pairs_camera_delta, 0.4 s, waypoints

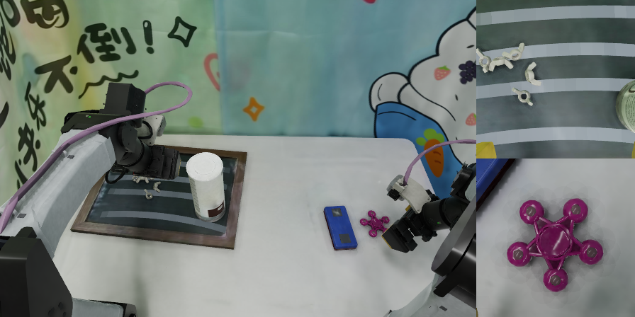R 367 146 750, -30 32 90, 74 -51 43, 94. L -186 16 718, 7 22 97, 99 10 -10, 75. Camera 726, -1 -65 -76

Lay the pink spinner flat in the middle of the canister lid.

R: position x=-16 y=+12 z=+32 rotation rx=-0.2 ry=-0.5 rz=+0.1 grip=+1 | L: position x=-48 y=-6 z=+50 rotation rx=+2.5 ry=-4.7 rz=-6.5 grip=-15
